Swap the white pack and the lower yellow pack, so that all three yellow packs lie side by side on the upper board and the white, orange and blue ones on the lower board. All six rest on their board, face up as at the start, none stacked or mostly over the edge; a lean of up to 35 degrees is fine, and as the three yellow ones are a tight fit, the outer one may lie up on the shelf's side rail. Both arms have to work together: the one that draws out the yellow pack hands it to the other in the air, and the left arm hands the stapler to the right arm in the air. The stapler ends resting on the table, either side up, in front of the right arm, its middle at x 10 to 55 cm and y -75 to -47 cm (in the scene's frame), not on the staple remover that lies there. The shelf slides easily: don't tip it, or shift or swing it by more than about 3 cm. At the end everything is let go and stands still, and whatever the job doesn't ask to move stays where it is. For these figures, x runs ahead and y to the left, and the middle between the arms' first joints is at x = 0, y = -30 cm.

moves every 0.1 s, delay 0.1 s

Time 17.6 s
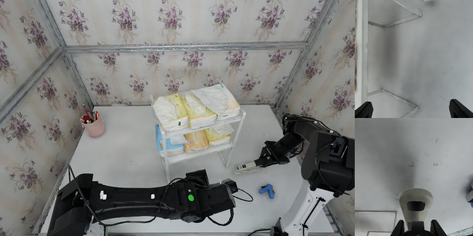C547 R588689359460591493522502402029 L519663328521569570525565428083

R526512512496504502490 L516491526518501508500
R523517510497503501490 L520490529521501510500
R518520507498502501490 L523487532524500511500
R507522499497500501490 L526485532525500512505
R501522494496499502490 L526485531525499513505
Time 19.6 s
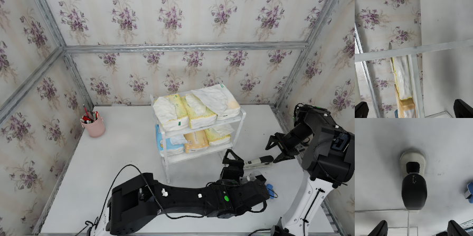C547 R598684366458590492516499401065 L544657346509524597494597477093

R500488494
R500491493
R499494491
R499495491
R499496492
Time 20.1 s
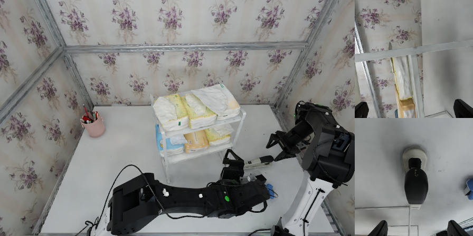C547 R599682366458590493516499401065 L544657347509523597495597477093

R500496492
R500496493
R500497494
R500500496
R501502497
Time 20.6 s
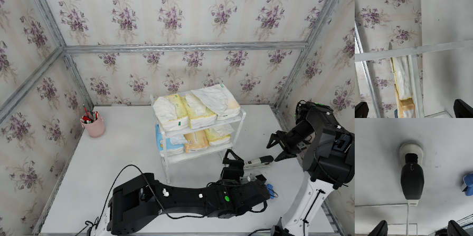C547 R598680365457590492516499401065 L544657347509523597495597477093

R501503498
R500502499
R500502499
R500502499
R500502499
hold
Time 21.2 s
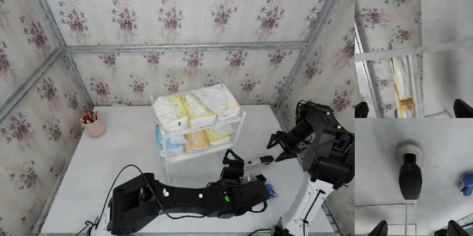C547 R598680365458590491516498401065 L544657347509523597495597477093

hold
hold
R493492501507499503500 L496498515501499500500
R486482500512499505500 L493496529502498500500
R482476502516498506500 L492495537502497499500
R479466507521499508500 L490501544501496500500
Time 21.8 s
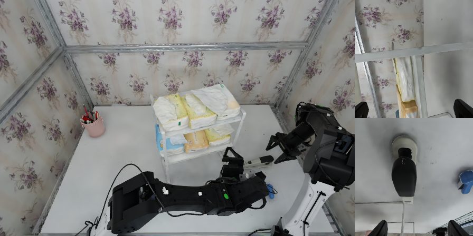C547 R596679362456590493517501402065 L543655350508522597497598479093

R476464508523499509500 L491507544501496501500
R479472508519499509500 L497510534
R478470506520499509505 L498511534500498500500
R476467505521498509505 L497509537501497498500
R480474505517499507500 L499505529501498498500
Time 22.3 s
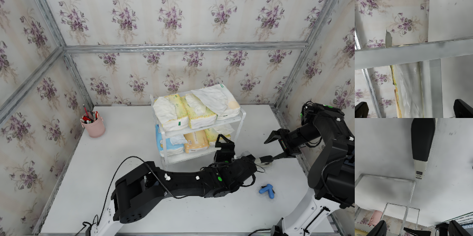C547 R589667361449585511517523404068 L539657366500520598498598480093

R478469505519498507500 L499513520501499498500
R475467504521498508500 L502520510
R479475504517498507500 L504518505
R478469504519498507500 L503527502499502501500
R476466504520498508500 L500534501498502503500
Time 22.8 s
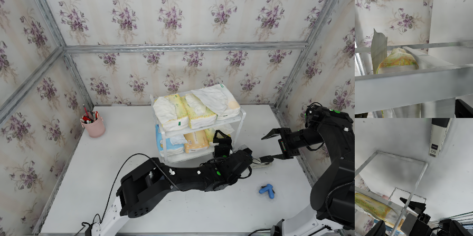C547 R581657359444579526516541410069 L539660373497518598502598482093

R472462500522498509505 L498535500498501504500
R471456499524498510505 L497534499497501504500
R471454499525498510500 L498523493498501503500
R472455499525497511500 L497520487498502503500
R473455499524497511500 L497520481499502504500
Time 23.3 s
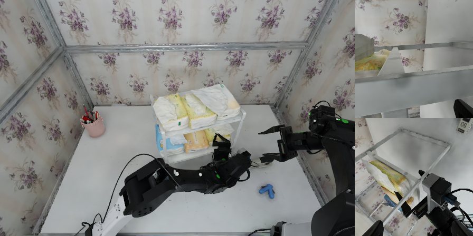C547 R572644355439567542514562423074 L539666373497518598503598482093

R474454498525496512500 L496519476498502505500
R475452497525496512505 L499519471498503507500
R475450496525495511505 L501519469497504507500
R476448495526494511500 L503519468497505507500
R477446494526493511500 L504518469497506507500
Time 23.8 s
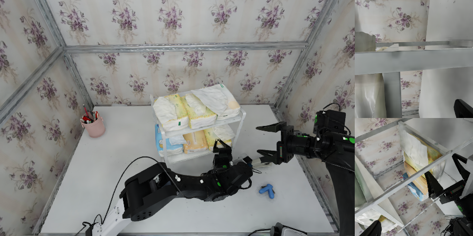C547 R563629350432547556509581442078 L539666366496515599504599485094

R484459498520494509500 L503517476496506507500
R485458496520494508500 L505517477496506507500
R485456493520493508500 L506516478496507507500
R486462494518494506500 L506516481496507507500
R485455489521492506500 L507504483496509508500
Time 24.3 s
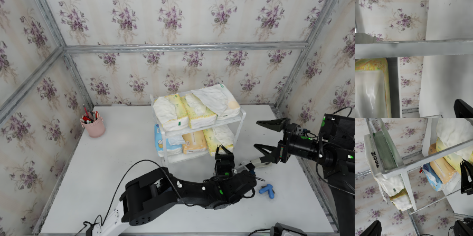C547 R557618347427531561504591458078 L540666360496514599504599486094

R485452487522491506500 L507493486497511509500
R485449482524491506500 L506477487499513508500
R485447478525491505500 L506462487501515505500
R487453480523491503500 L503464490503515500492
R490460484519492502500 L500470494504513498492
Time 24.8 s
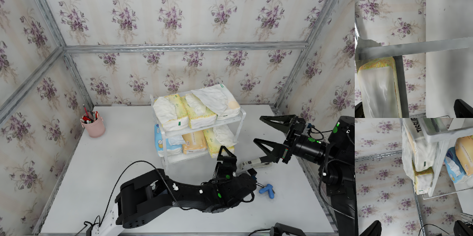C547 R552603339422512561500598481078 L541663356505515599495599485092

R492468489515493502500 L498481497505510497500
R493473491513495501500 L499488498504509498500
R494476490513495500500 L498488499504508498500
R495480492511496500500 L499485499503506497500
R496484495509496500500 L496484500504507496493
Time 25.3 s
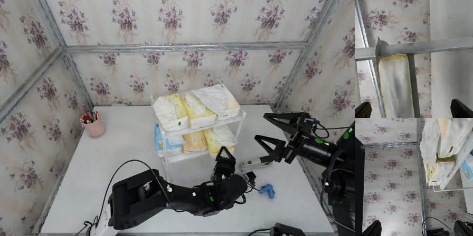C547 R550595335419503559498600492078 L541661354514512598493599489086

R497487497508497499500 L493484501504507496493
R498488498507498499500 L490487502505508497500
R498489498507498499500 L490487503505508497500
R498489498507498499500 L493485502504507496500
R498490498507498499500 L497483501503506496500
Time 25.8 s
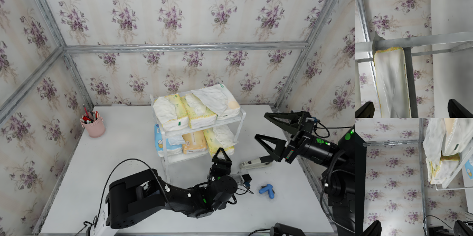C547 R549594334418501558498600495078 L538662354520509598492599492080

R498492499506498499500 L499481500503504495500
R499494499504499499500 L498483500502503496500
R499497500 L497486500502503497500
L497487500502503498500
L497488500501502498500
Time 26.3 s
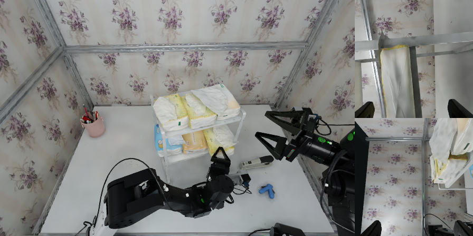C547 R549591334417499556499600500078 L538661354523508597494600494080

L499492501
L500498500
L500502500
L500504500
L499503500
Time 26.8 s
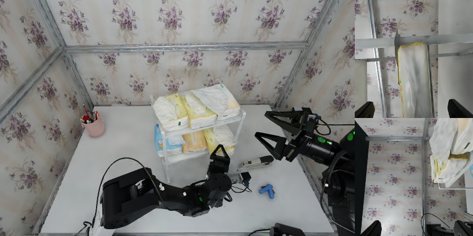C547 R549591334417499556499600500078 L538657354525506597496600495080

L499503500
L499503500
L500502500
L500502500
hold
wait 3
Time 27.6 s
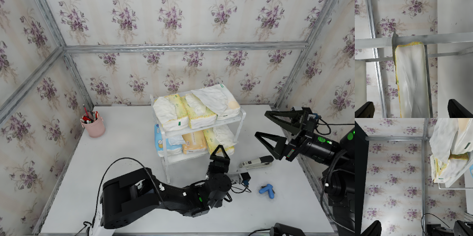C547 R549591334417499556499600500078 L538657354525506597496600495080

hold
hold
L501500500500500499460
L501500500500500499460
L501500500500500499460
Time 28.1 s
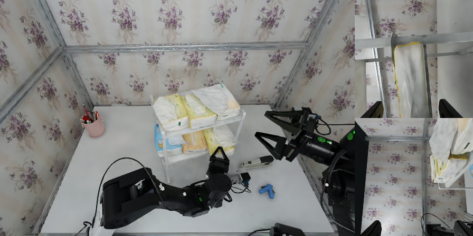C547 R549591334417499556499600500078 L538657354525506597495600495061

L501500500500500499460
L501500500500500499469
L501500500501500499481
L501500500501500499481
L501500500501500499481
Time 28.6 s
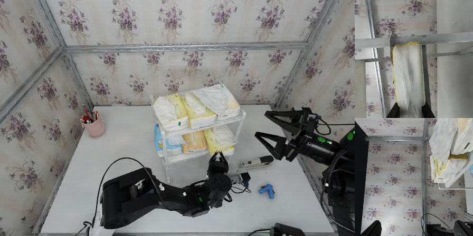C547 R549591334417499556499600500078 L538657354525507597495600494020

L499489498499500504490
L498478495498499508490
L494465489498498507490
L491452483500498503490
L489453483501497499490
L487460475501497498490
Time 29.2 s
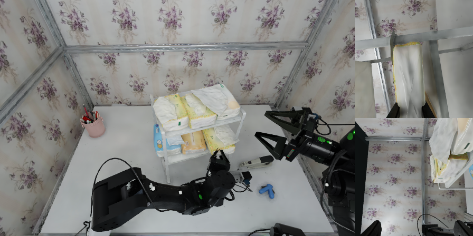C547 R549591334417499556499600500078 L537650352524509597490599493020

L485468469
L483471462500499499490
L484478470
L485482470500499501490
L488485467500500503490
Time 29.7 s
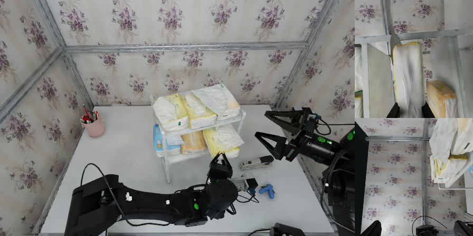C547 R549591334417499556499600500078 L535639341527507596493600494020

L489485461500501505490
L490487468501501504490
L488481472501500503490
L487477474502499504490
L486470469502500504490
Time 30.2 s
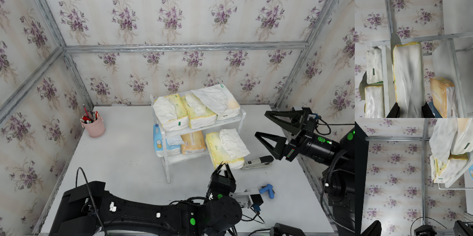C547 R549591334417499556499600500078 L534633328531508595491599495020

L489472475
L490463481502500502490
L489457486503500502490
L488451486503501504490
L489459488503501503490
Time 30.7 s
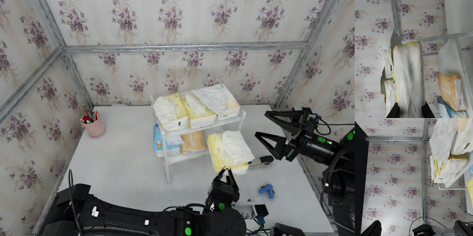C547 R549591334417499556499600500078 L533624319535507594488599497020

L489458494502502502490
L489458502502502502490
L491452504502503502490
L491451514501503499490
L490454525501502497490
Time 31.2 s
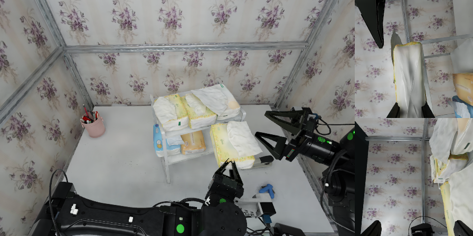C547 R549591334417499556499600500078 L532609317539505592489599500020

L490461533500501497490
L493472524
L494477525500502499490
L493482528499502499490
L491482537498500499490
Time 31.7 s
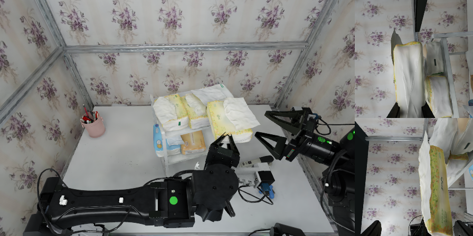C547 R549591334417499556499600500078 L530597328537503593494600499020

L492483531
R496499513501505500500 L497489515
R491498526501510500500 L504499502499503501490
R483498527501508500500 L505504498499503502490
R483498525502506500500 L504503498
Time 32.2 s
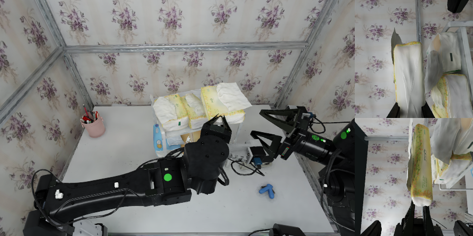C547 R546591335417499556499600500078 L527592339535503594497600498020

R487498519502505500500 L503502498
R489497514503503500495 L503502498
R490496511503502500495 L503501498
R491495509503501500500 L502501499
R492495507503501500500
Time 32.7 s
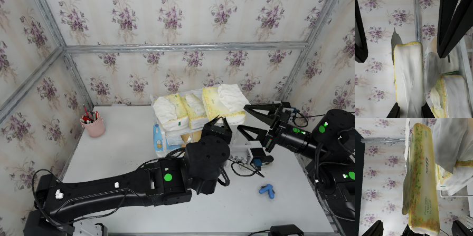C547 R538592341417501556499600497074 L528593339536505593495600497020

R493495506503501500500 L500497500
R496495504503501500500 L499497500
R496495504503501500500 L499497500
R495495505503500500500
R493495504503500500500
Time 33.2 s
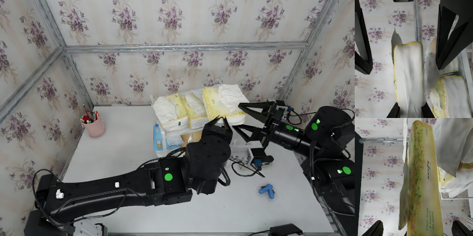C547 R535593343417501556499600497074 L528593339537505593495600497020

R496495504504500500460
R499495503504501500460
R501494501504501500460
R501495501503501500465
R500494500504500500475
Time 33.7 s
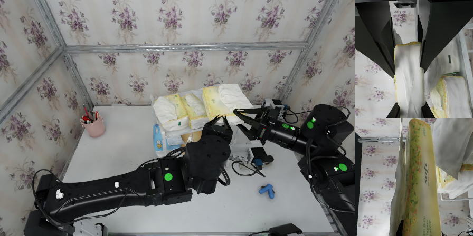C547 R534593344417502556500600496023 L528592339537504593496600497020

R500494501504500501480 L500502500
R500494501503500501480 L500502500
R500494501503500501480 L500502500
R500494501503500501490 L500502500
R501494500503501501490 L500502500
R501494500503501501490 L500502500
R501494500503501500490 L500502500
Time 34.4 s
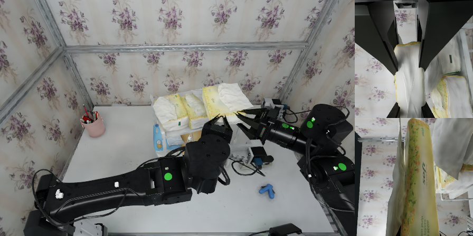C547 R534593344417502555500600497021 L528592339536504593496600497020

R501495500 L500503500
R501495500 L500503500
R501495500 L500503500
R501496500 L500503500
R501496500 L500503500
R501496501 L501503500
R501497501 L501503499
R501497501 L501503499
R501497500 L501503499
R501497501 L501503499
R501498501 L501503499
R501498501 L501503499
R501498501 L501503499
R501498501 L501503499
R501498501 L501503499500501502537
R501498501 L501503499500501502537
L501502499500501501529
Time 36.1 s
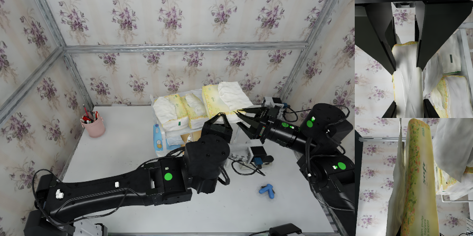C547 R534591345418500557500600501021 L528593339536504593496600497041

R498509498495498501490 L500496500
R497511497493497501490 L499496500
R498511497493497501490 L499496500
R498511498493497501490 L491498488500497500509
R497510497494497501490 L482500476499494500509
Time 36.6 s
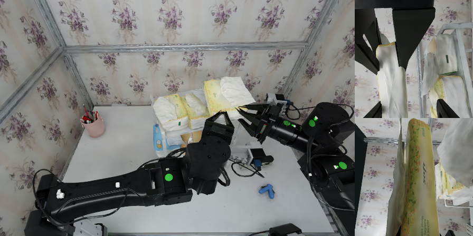C547 R534589346418498558500600504021 L528593339537505593495600497056

R497510497495497500490 L479500474499493500505
R507497499493500499490 L487507482496493499517
R517485502492503497490 L497513491494493498517
R515484501493503497490 L499510498495493497509
R514476498497503498490 L507512509495491497512
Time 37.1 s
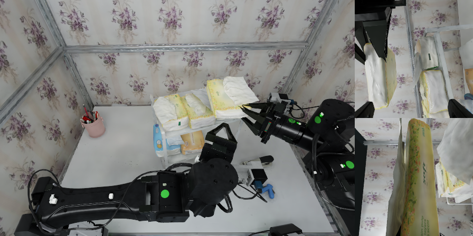C547 R537585345420499559499600500021 L527599329537511592489599492080

R511481499497503498490 L513514519494490498512
R513476502498504498490 L517516527493489498506
R512478502500504498490 L512513526495489498500
R511481501500504499490 L509509527496490498500
R509486500499503499490 L508502524497492497500
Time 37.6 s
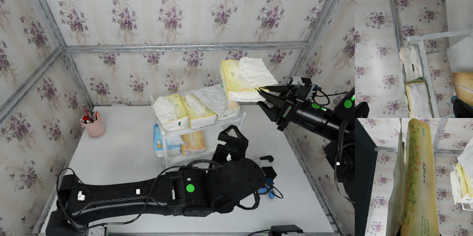C547 R542573345423497564498600503021 L534607332531519593487598484092

R509487502499503499490 L508497524498493495500
R508489502 L507498523499493496500
R506493502498502499490 L506498520500494496500
R505495502 L506498517500495497500
R504497502498501499490 L504497516500495496500
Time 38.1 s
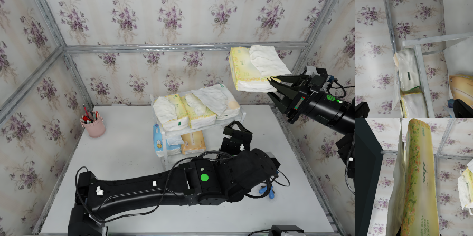C547 R546565344426494567499600508021 L538610339526523594488597479092

R504497503 L504495516500495496500
R504498503498501499490 L504495516501495496500
R504497503 L504496516501495497500
R503499502497502499490 L503497514501495497500
R502501502497501499490 L501495512501496497500
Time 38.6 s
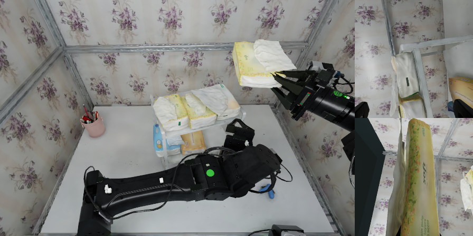C547 R547561344426493567499600509021 L540610341524525594488597478092

R501504502497501499490 L499494511501496496500
R501505503497501499490 L499493510502496496500
R501505503497501499490 L499493510502496496500
R501505504497501499490 L499492510502496496500
R501504503 L499493509502496496500
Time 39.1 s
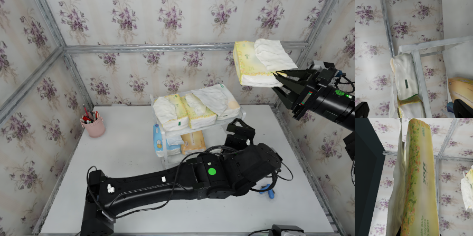C547 R547561343426494567499600508021 L540611342524525594488597477092

R501503503 L499494506502497497500
R501502502 L499496502501498498500
L499497501
hold
hold
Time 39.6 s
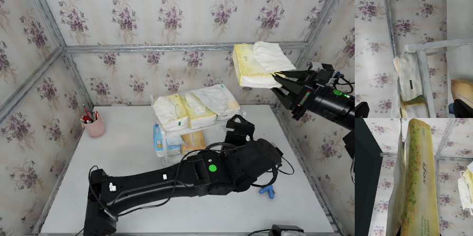C547 R548562344427496568500600506021 L540609344522523595492597478092

hold
hold
hold
L499502515500499500500
L498502530501498499500
L497503536
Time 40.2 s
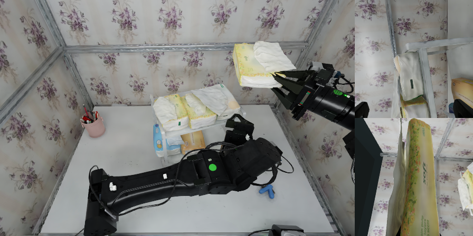C547 R548562344427496568500600506021 L540609345521523595493597478092

L499505539500499500500
L502509537500499501500
L505510528
L504510529500500501500
L502506530500499498500
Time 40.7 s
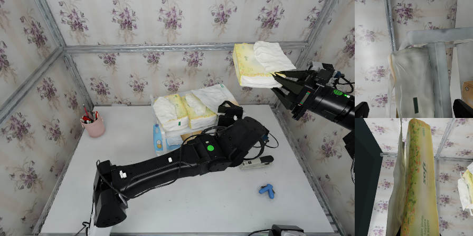C547 R548562344427496568500600506021 L537612363512522597495598479092

L504509522501500496500
L505515514501501496500
L506525502500503499500
L506533497498504503500
L504523494499504503500
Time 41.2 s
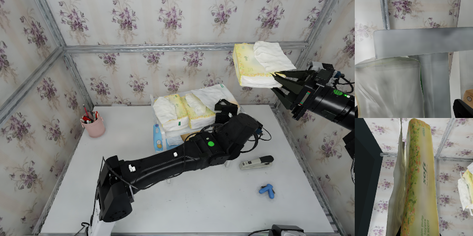C547 R548562344427496568500600506021 L536618371508520598499598480092

L503517492498504504500
L504517485498504506500
L504516479498503507500
L505516474498504507500
L508516470498504508500
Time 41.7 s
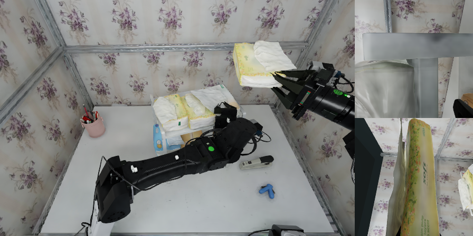C547 R548562344427496568500600507021 L537619370508517598503598483092

L509516468498505508500
L509516468499505507500
L508517470498506507500
L508517472498506508500
L507506478498506509500
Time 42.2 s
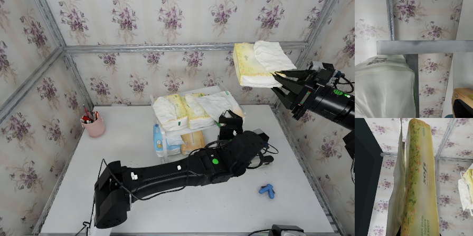C547 R548562344427495568500600507021 L539619361509514599503599485092

L506496482498505509500
L506484486501505508500
L507473489503504506500
L507478495506502503488
L507487499509501502488
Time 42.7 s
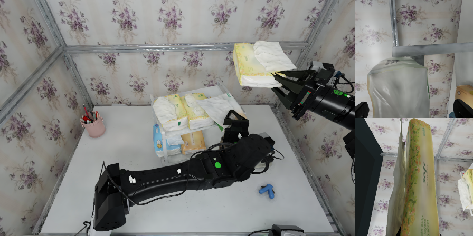C547 R548562344427495568500600507021 L541615357511513599499599487089

L507498500508501503493
L506504499505501503500
L505501497503501502500
L504500496
L504503496501502502500
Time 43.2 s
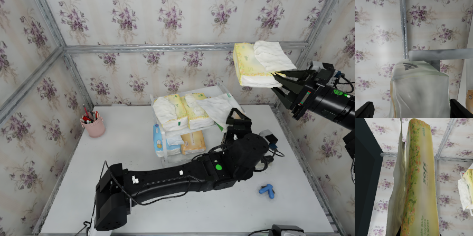C547 R548562344427495568500600507021 L542612357510506599499600494080

L504505496500502503500
L503506497500502503500
L503504497
L503502497
L502499498
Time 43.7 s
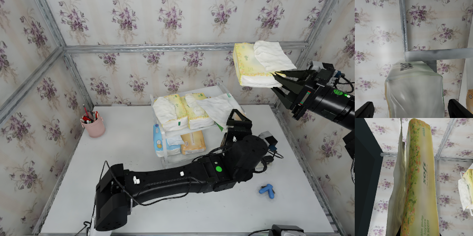C547 R548562344427495568500600507021 L542613357511505599497600495080

L501499499
hold
hold
L500499500500500500460
L500498500500500500460
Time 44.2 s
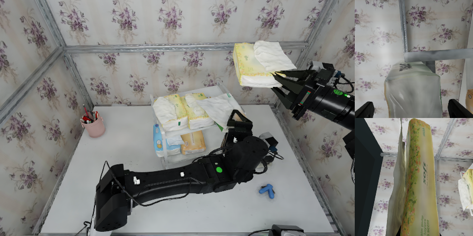C547 R548562344427495568500600507021 L543613357511505599496600495071

L500498500500500500460
L499498500500500500460
L500499500500500500463
L500499500500500500464
L500499500500500500464
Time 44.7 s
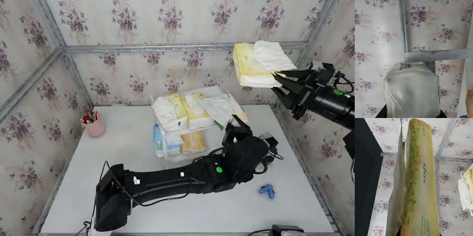C547 R548562344427495568500600507021 L543613357511505599496600495037

L499487496499499504490
L498476492497498509490
L502464486499499505490
L506462482501499500490
L506474484502499498490
L511488479502499497490
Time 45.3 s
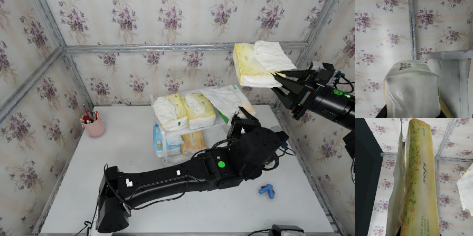C547 R548562344427495568500600507021 L545599352513505599497600496037

L514497472503499496490
L516498467503500494490
L513504464503499493490
L507512465501498494490
L502520468500496496490
